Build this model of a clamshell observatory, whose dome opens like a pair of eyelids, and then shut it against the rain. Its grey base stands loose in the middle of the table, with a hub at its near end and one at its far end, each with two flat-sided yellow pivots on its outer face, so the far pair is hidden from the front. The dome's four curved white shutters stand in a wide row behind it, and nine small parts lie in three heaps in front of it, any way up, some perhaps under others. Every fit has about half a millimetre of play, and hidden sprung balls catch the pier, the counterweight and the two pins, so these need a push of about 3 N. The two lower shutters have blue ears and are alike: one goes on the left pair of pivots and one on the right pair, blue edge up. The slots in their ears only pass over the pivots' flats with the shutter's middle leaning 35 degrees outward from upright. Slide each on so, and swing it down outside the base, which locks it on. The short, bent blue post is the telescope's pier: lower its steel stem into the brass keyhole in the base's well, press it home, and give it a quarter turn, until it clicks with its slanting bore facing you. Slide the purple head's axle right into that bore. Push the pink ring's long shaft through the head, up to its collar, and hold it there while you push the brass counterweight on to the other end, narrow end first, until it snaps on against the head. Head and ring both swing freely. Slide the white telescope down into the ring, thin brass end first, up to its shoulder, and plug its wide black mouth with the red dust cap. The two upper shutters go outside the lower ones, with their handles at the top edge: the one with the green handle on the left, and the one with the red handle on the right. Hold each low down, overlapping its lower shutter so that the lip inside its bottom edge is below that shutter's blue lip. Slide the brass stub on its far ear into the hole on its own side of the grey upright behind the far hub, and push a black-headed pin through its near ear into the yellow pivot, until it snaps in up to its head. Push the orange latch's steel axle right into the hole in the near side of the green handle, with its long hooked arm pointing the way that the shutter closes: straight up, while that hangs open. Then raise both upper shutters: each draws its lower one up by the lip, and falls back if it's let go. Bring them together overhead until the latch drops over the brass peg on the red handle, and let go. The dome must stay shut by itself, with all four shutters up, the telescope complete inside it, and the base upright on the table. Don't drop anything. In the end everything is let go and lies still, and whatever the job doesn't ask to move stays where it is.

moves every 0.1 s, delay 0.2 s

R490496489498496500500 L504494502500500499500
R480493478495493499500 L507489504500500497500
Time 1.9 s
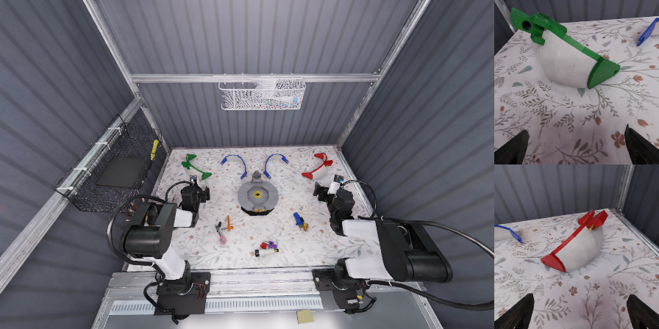C551 R599676363515528595598505483090 L433688364483544588599508515090

R472488469494490499500 L509482507501500496500
R477491477495492499500 L507479509502499497500
R478501475492491499500 L515478514503499494500
R476509471488489498500 L522483516502499491500
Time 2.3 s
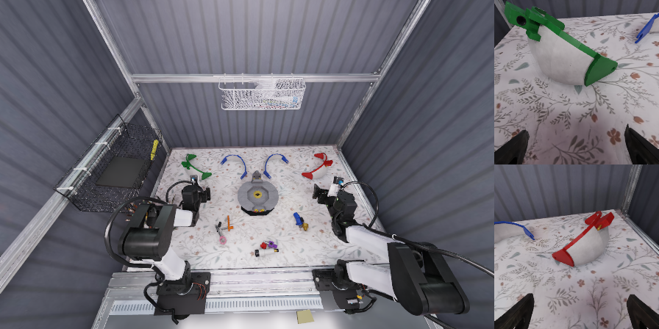C551 R594670357510528596599504488090 L434688364485547587599506514090

R470504464487487498500 L528483519501498488500
R476501473491489498500 L519486515501497491500
R476504473489489498500 L520489516500496490500
R475505472488487497500 L524493517499495488500
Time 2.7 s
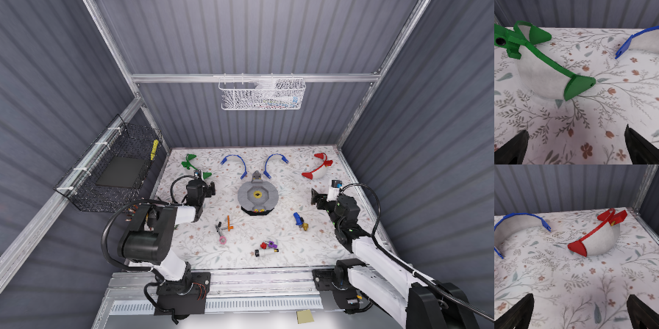C551 R587668349502532595600503497090 L442683369490546588599498512090

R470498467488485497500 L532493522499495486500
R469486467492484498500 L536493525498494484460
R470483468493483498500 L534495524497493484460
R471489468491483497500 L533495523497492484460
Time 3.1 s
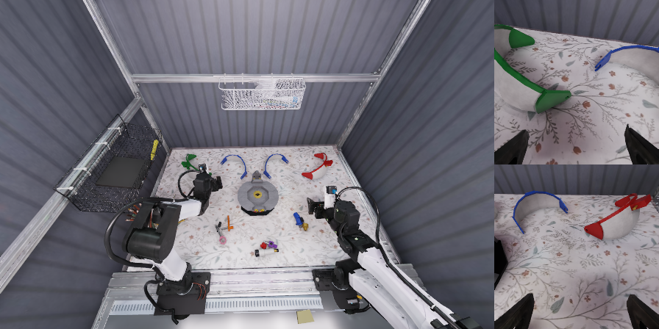C551 R580669340491542591600501510090 L452679375495547588598486513081

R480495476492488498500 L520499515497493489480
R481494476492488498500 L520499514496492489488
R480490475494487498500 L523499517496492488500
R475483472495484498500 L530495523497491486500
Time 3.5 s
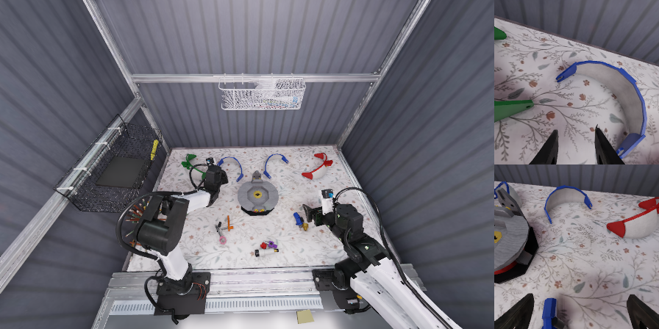C551 R572665332479546587597500524090 L462677382500548588595473515032

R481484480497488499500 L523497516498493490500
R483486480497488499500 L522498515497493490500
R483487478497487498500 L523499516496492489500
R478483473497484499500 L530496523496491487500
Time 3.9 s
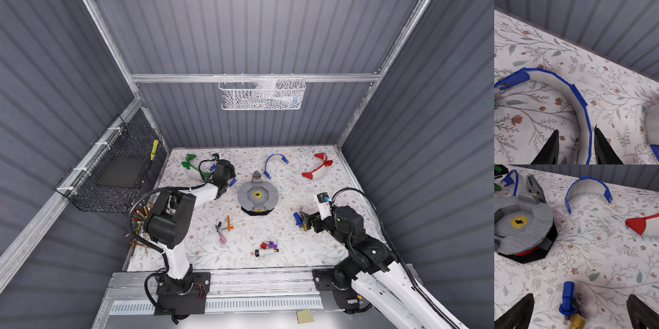C551 R566664324469552580593499537090 L472675388502550587589460521031

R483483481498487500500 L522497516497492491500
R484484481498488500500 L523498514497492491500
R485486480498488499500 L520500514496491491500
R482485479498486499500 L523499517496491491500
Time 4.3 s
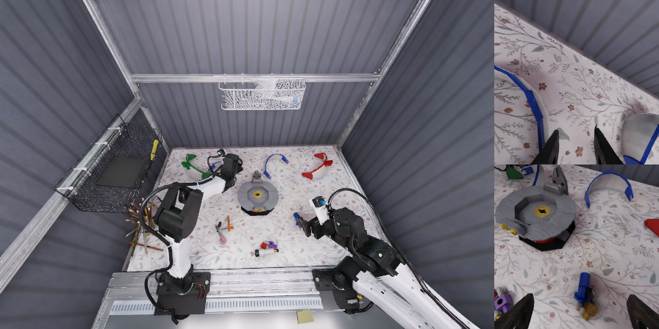C551 R561662318460556573587498549090 L482673394504551586583450526031

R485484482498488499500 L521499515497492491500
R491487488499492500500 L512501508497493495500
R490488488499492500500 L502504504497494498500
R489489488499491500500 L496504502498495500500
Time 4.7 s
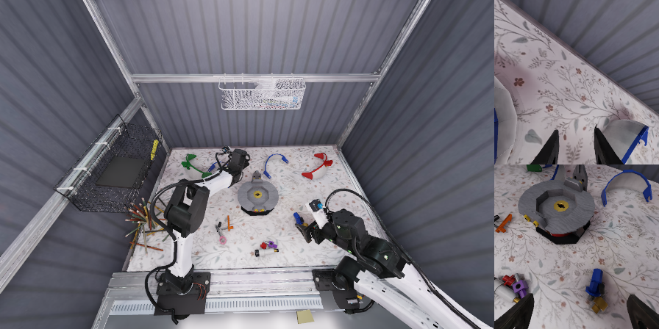C551 R556660313453559566581498558090 L490671399505552585576443531031

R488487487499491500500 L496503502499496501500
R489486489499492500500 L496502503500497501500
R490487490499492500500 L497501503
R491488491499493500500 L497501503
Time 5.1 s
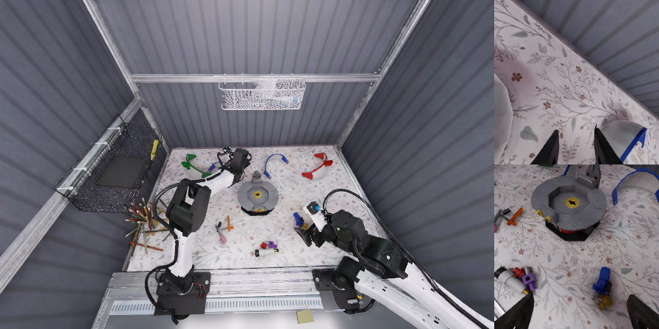C551 R554660310450560562577498563090 L490672399504554584574442534031

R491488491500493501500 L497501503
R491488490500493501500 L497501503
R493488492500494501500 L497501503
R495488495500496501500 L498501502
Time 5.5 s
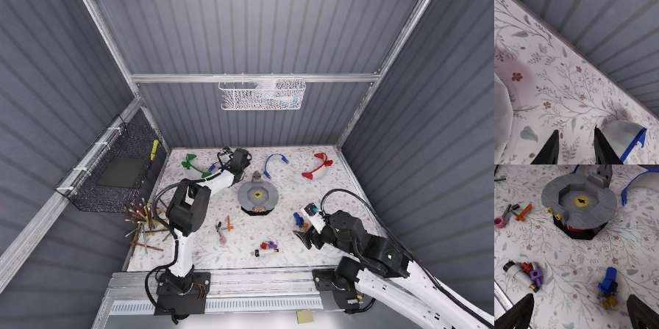C551 R552659307447562558573498568090 L490672399504554584574442534031

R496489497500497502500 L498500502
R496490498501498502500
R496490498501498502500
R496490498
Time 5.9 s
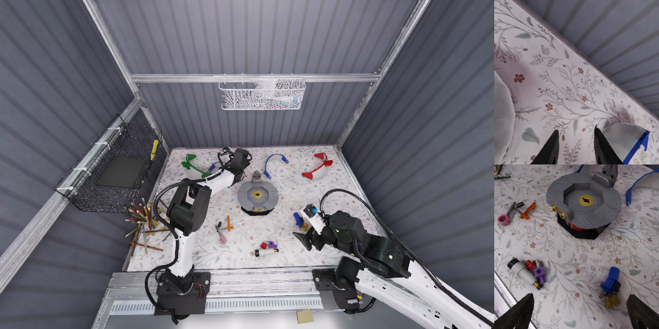C551 R551658306447563556571498570090 L490672400502554584574442535031

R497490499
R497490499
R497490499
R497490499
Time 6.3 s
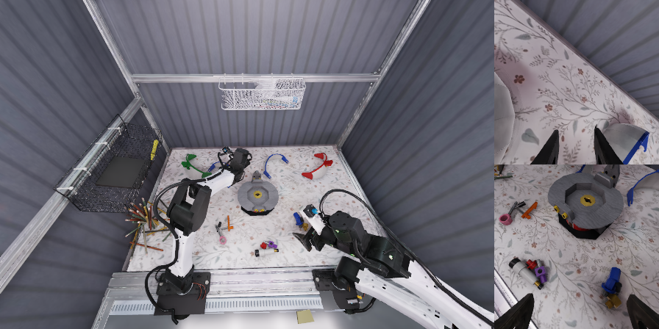C551 R551658306446563556571498571090 L489672400502554584574442535031

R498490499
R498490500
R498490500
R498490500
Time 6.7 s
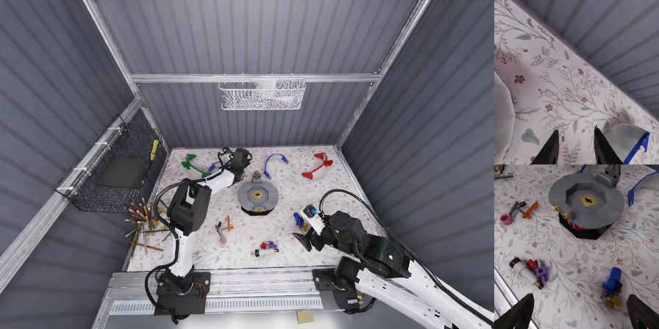C551 R551658306446563556571498571090 L489672400502554584574442535031

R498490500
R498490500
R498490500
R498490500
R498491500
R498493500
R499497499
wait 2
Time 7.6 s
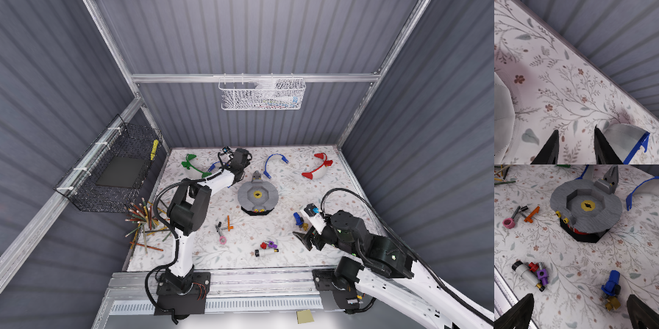C551 R550656306445561557571498571090 L489672400502554584574442535031

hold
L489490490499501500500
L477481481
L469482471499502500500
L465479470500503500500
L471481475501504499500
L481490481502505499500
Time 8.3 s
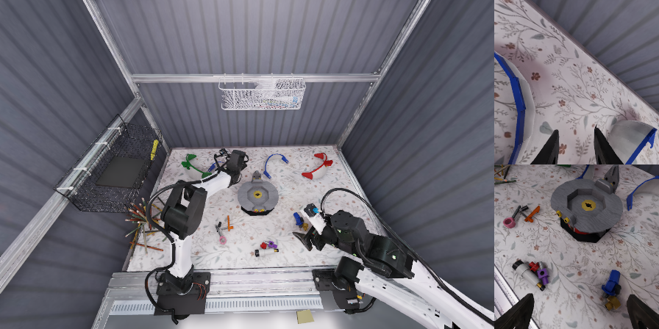C551 R550656306445562556570498571090 L485673396501556583574444537031

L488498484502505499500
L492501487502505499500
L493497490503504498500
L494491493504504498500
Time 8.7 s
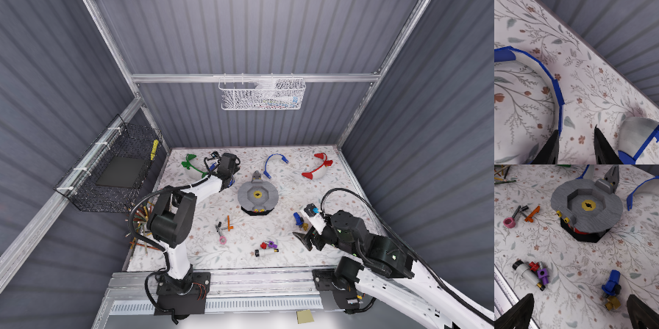C551 R550656306445562556570498571090 L476673388500558581575446539031

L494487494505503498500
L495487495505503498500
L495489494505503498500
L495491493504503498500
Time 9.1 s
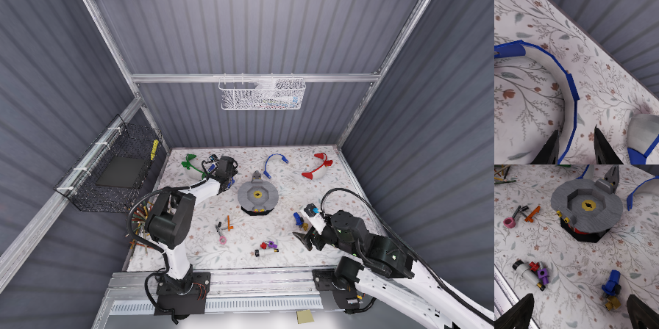C551 R550656306445562556570498571090 L474675386501559581575446538031

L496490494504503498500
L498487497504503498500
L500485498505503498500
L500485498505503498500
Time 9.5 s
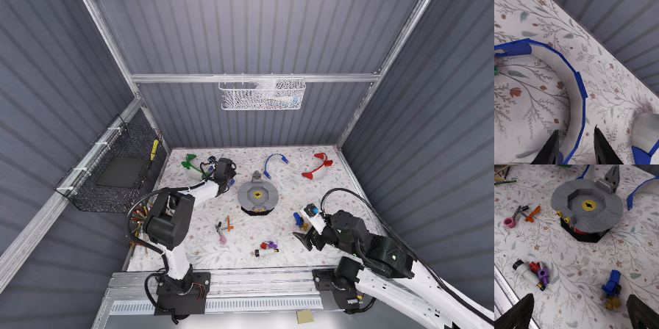C551 R550656306445562556570498571090 L472677385501559581575446538031

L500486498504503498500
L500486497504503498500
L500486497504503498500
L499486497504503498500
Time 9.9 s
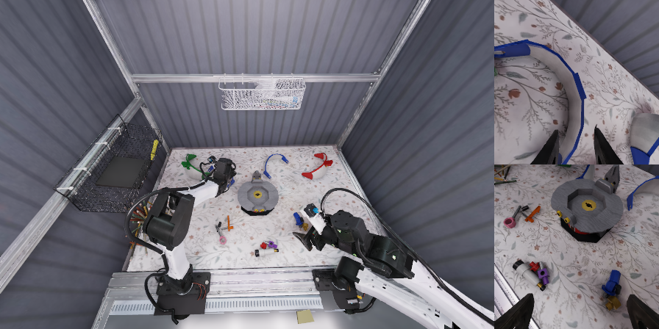C551 R550656306445562556570498571090 L473676385502558581575446538031

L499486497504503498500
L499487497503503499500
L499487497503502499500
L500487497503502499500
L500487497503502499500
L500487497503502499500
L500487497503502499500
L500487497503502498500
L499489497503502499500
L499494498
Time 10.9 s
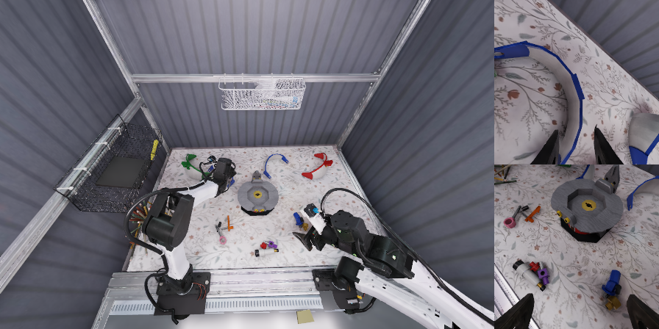C551 R550656306445562556570498571090 L472675385502558582575445537031

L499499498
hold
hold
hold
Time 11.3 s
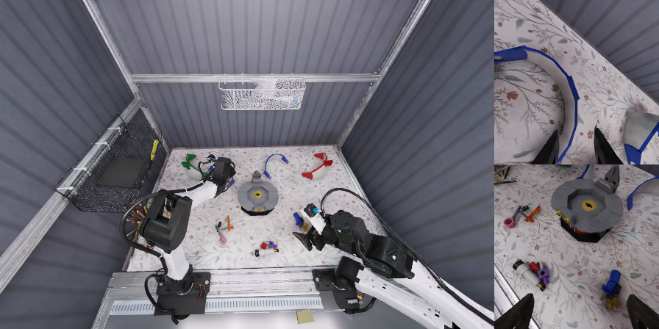C551 R550656306445562556570498571090 L473673385503556583575444535031

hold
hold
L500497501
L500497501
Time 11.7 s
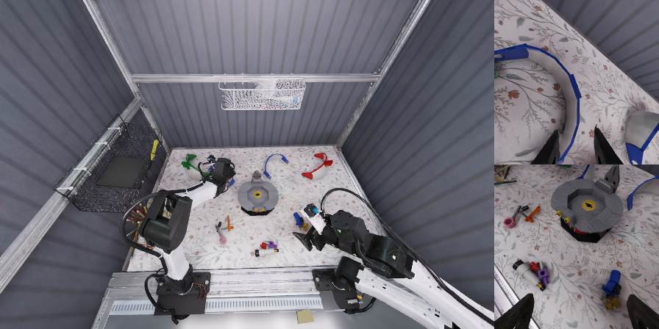C551 R550656306445562556570498571090 L472674384503557582575445535031

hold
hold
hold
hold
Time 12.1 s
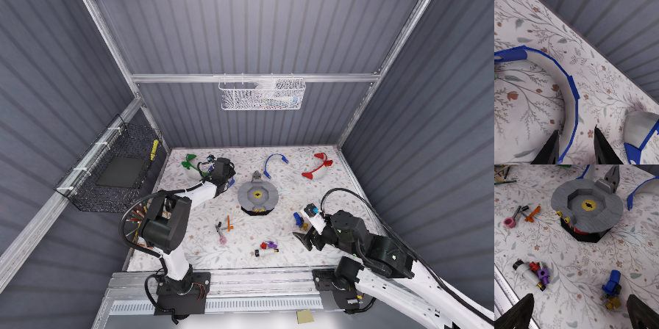C551 R550656306445562556570498571090 L472673385504556583575444534031

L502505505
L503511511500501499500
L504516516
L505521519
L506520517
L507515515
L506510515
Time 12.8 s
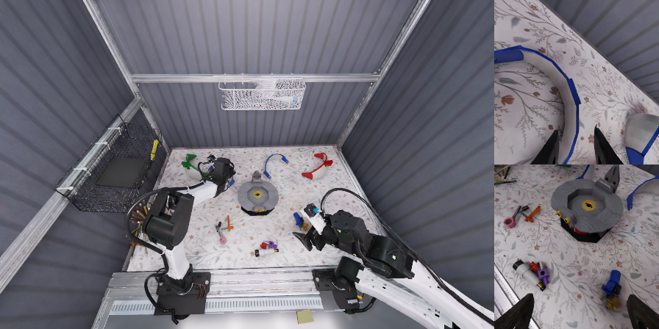C551 R550656306445562556570498571090 L472676387505556583575443534031

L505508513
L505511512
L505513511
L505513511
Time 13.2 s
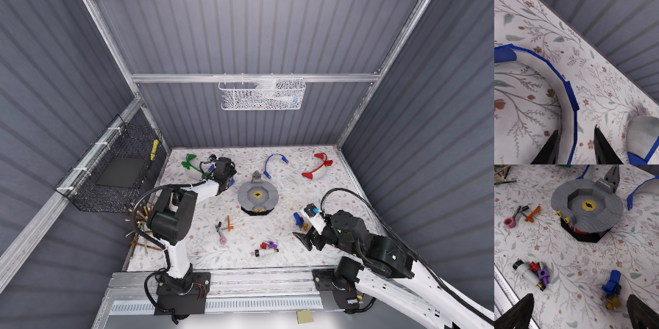C551 R550656306445562556570498571090 L473677390505555583575443533031

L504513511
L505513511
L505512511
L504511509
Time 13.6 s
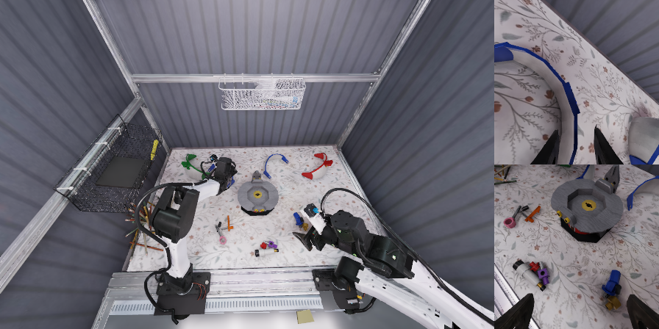C551 R550656306445562556570498571090 L474679391505555583575443533031

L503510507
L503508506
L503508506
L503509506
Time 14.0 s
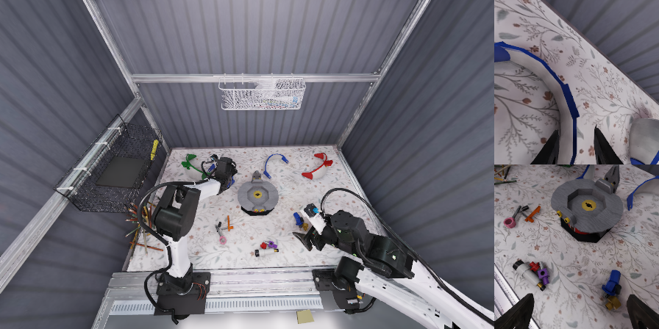C551 R550656306445562556570498571090 L474680392505555583575443533031

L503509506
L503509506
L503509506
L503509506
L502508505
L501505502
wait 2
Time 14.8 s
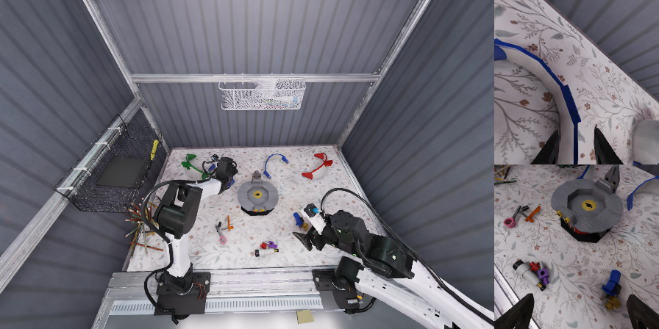C551 R550656306445562556570498571090 L475681393505556583575443533031

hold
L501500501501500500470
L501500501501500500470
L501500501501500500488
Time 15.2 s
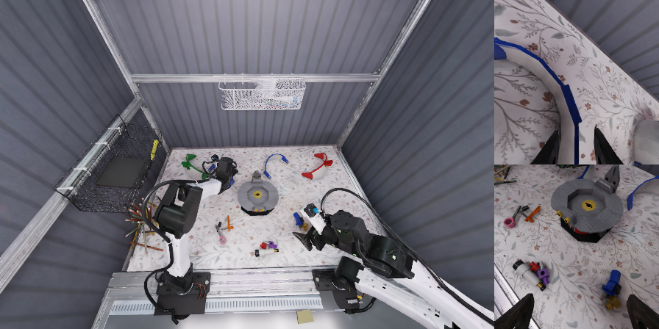C551 R550656306445562556570498571090 L475682393505556583575443534022

L500502499
hold
hold
hold
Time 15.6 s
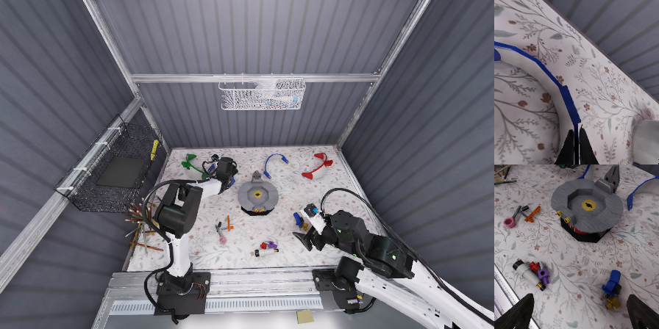C551 R550656306445562556570498571090 L475682394505555583575443533004

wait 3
L500489499
L501478498
L504462494501501499498
L508446490502503498498
L514429485504505496498
L521418482506507493498
L527419476506509492498
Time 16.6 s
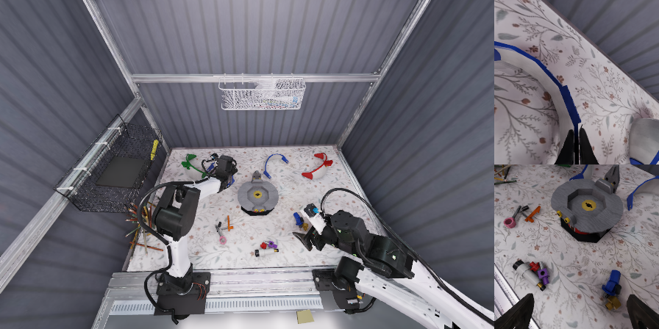C551 R550656306445562556570498571090 L475677392505556582575443534004

L529426471505510491498
L530433467504510490498
L532435465504511489498
L535436462504513487498
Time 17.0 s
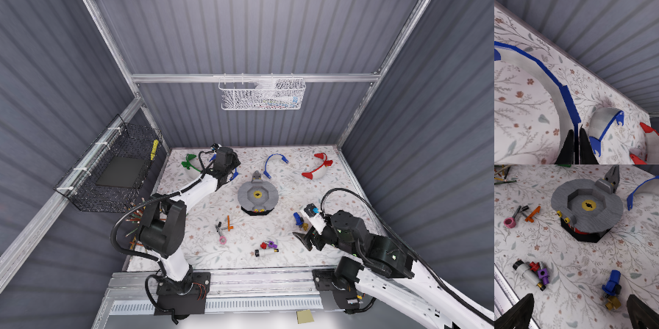C551 R550656306445562556570498571090 L482654387516549586574437522004

L537435460505514486498
L535443461506514486498
L534452463505514486498
L530460466505513487498
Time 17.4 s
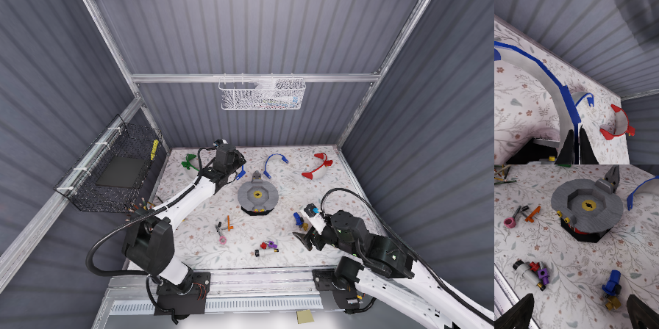C551 R550656306445562556570498571090 L491641378529544585570430512004

L531470465504514486498
L532476463505515486498
L530480465505514486498
L531483466506514485498
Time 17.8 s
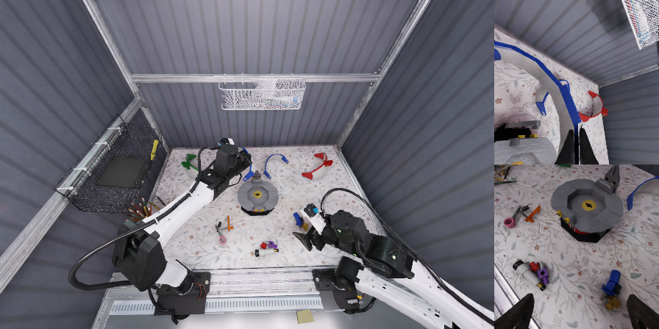C551 R550656306445562556570498571090 L502630368546536582563422499004

L532484465508515484498
L529484468508514484498
L529487468508515484498
L529488469509515483498
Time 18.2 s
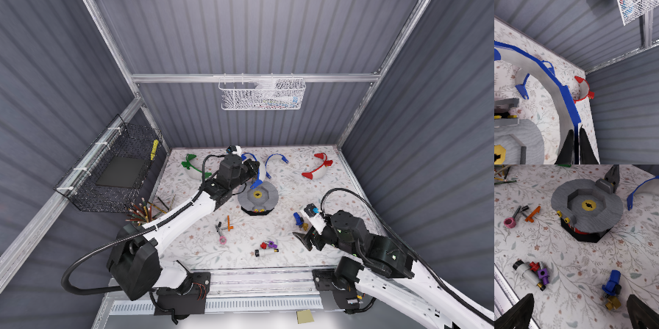C551 R550656306445562556570498571090 L512633359559530575555417490004

L528490469509514483498
L527495470508514483498
L524497475508513484498
L521501479507511486498
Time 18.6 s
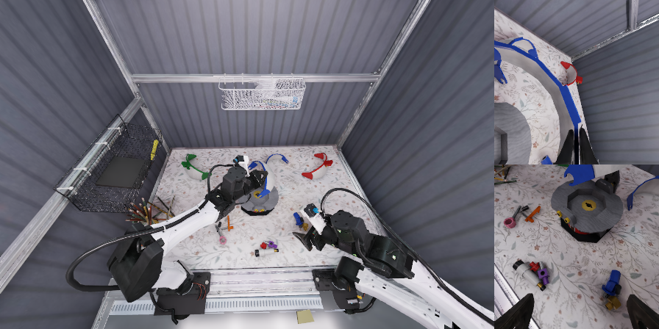C551 R550656306445562556570498571090 L520637350571521568545413480004

L517502483506509489498
L513499486505508490498
L509496489505506491498
L507497491504505492498
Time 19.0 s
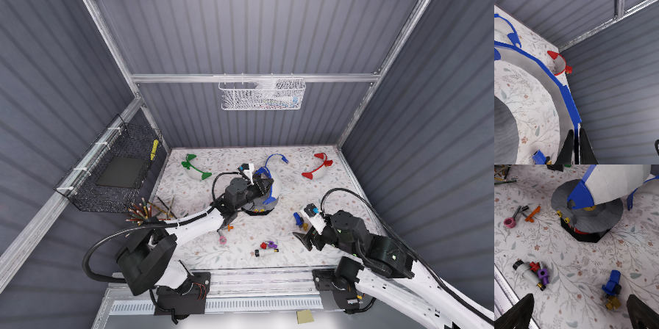C551 R550656306445562556570498571090 L526643345578513561536410473004

L506498491503504493498
L506499492502504494498
L505499492502504495498
L505500492502504495498
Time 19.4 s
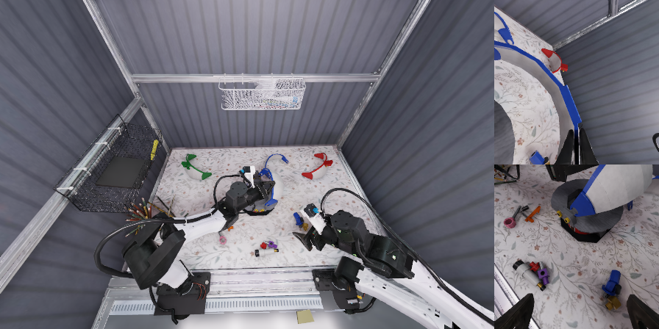C551 R550656306445562556570498571090 L527645344580508560532410470004

L505501491501504496498
L505500492501504496498
L504497493501503496498
L503495494501503496498
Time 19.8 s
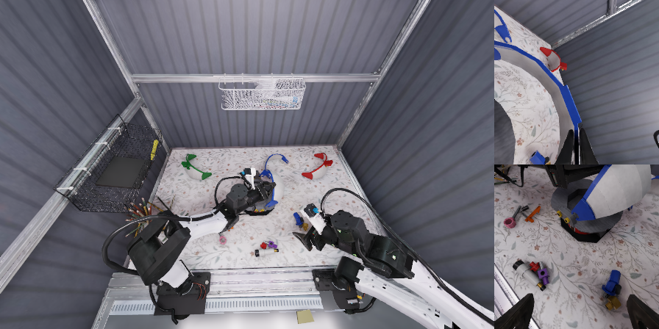C551 R550656306445562556570498571090 L528647344581507559530410469004

L502494493501503497498
L502495494500503497498
L502496494500503497498
L502496494500502497498
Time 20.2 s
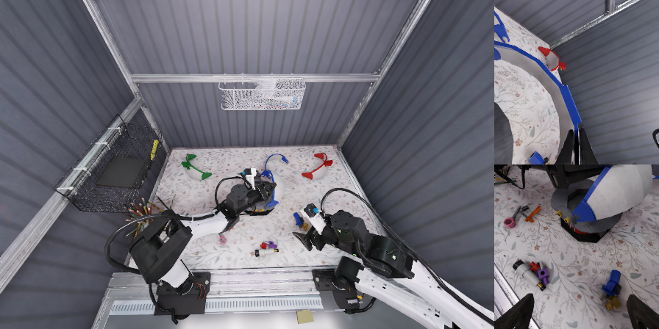C551 R550656306445562556570498571090 L528647344581505558529410468004

L502496494500502498498
L501496494500502498498
L501497494500502498498
L501497494500502498498
L501497494500502498498
L501497495500502498498
L501496495500502498498
L501496495500502498498
L501495495500502498498
L501495495500502498498
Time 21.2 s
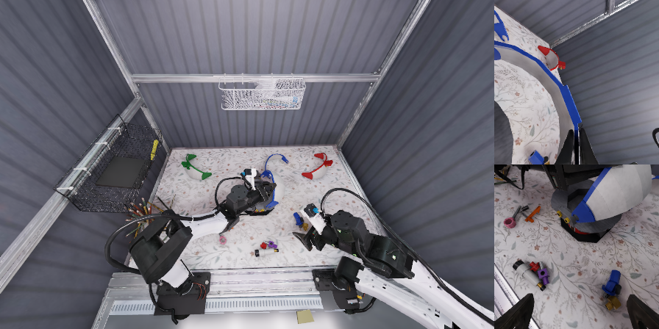C551 R550656306445562556570498571090 L528647343581505558528409469004

L501495495500502498498
L501495495500502498498
L501495495500502498498
L501495496
L501494497
L500494498
L500494499
L500494499
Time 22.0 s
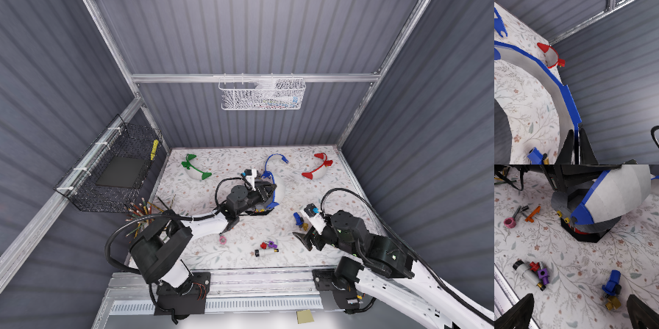C551 R550656306445562556570498571090 L529648342582506557528409469004

L500494499
L497496498502501498498
L495498498502502497498
L492500498503503497498
L492500498503504497498
L491500501503503497498
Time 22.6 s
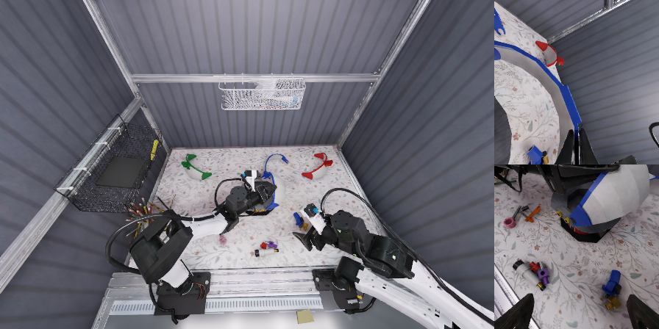C551 R550656306445562556570498571090 L529648341583505555526409468004

L491502501503503497498
L494502501502503497498
L496503502
L497503503
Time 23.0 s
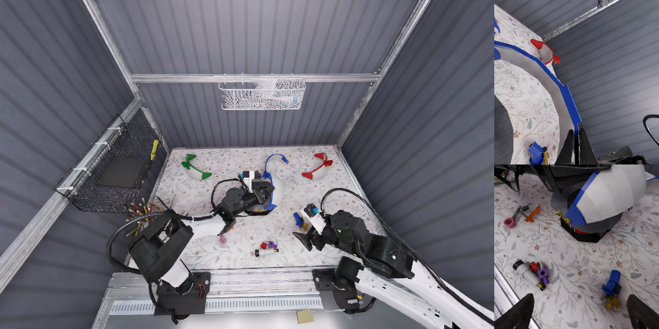C551 R550656306445562556570498571090 L526648340585501552522409465004

L496504503
L496506504
L495507505
L496507505
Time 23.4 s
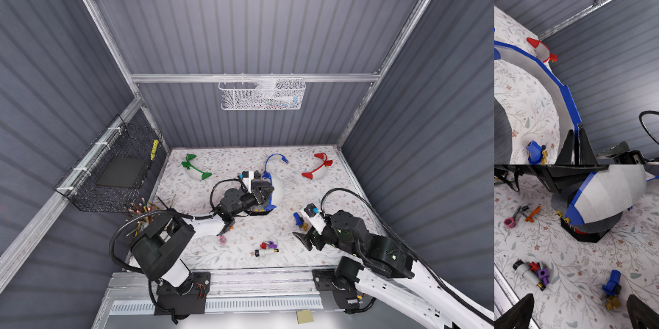C551 R550656306445562556570498571090 L526648339587499550520409464004

L496506505
L497505505
L497505505
L497505505
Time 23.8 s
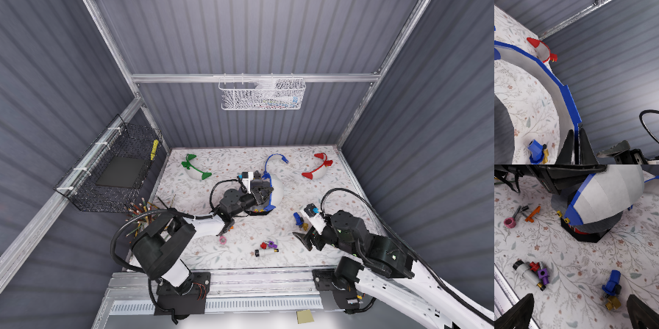C551 R550656306445562556570498571090 L525649339587499550520409464004

L497505505
L497505505
L497505505
L498503503
hold
